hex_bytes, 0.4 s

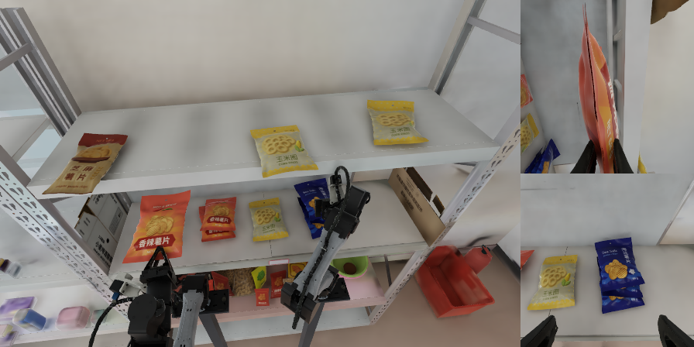R 227 745 631, -7 53 85, 100 -1 9, 93. L -285 637 375, -20 -9 98, 2 -100 -9, 18. Camera 1068, -2 69 73, 100 3 0

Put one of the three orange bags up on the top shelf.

80080080080080080000081EA085C16FC8207E2D32
